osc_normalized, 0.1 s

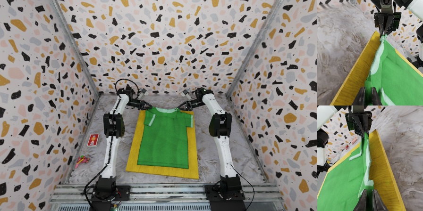R 495 -96 129, -8 94 -33, 74 -16 -66, 10. L 512 103 125, -4 -95 -31, -77 -17 62, 11. Camera -124 60 878, 65 -2 -76, -1 -100 1

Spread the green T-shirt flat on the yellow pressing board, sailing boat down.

[0.001, -0.049, -0.037, -0.012, -0.004, -0.014, 1.00, 0.000, -0.002, -0.003, 0.004, 0.004, 0.001, 1.00]
